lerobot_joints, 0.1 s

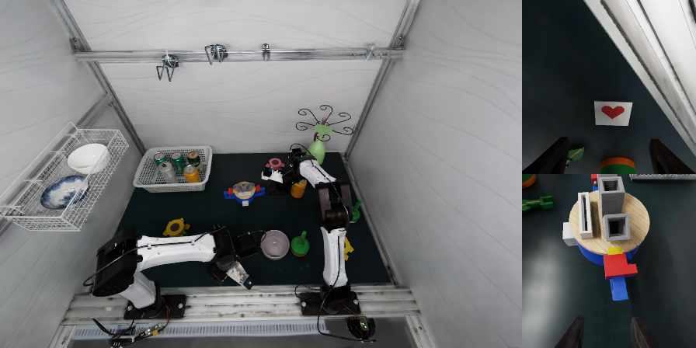R joints 9 127 103 -55 -45 -74, 438 -113 98, 3 71 -70, 100 -4 0, 41. L joints -70 94 62 -60 -7 60, 113 62 62, 9 9 -99, -77 63 -1, 73. Camera -135 -60 882, 65 -1 -76, -2 -100 0
{"right_j1.pos": 8.9, "right_j2.pos": 126.5, "right_j3.pos": 102.7, "right_j4.pos": -54.6, "right_j5.pos": -44.7, "right_j6.pos": -73.6, "right_grip.pos": 46, "left_j1.pos": -70.2, "left_j2.pos": 94.4, "left_j3.pos": 62.0, "left_j4.pos": -60.2, "left_j5.pos": -6.8, "left_j6.pos": 59.7, "left_grip.pos": 82}

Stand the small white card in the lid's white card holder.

{"right_j1.pos": 8.9, "right_j2.pos": 126.5, "right_j3.pos": 102.7, "right_j4.pos": -54.6, "right_j5.pos": -44.7, "right_j6.pos": -73.6, "right_grip.pos": 47, "left_j1.pos": -69.9, "left_j2.pos": 95.1, "left_j3.pos": 60.4, "left_j4.pos": -57.6, "left_j5.pos": -5.9, "left_j6.pos": 60.0, "left_grip.pos": 83}
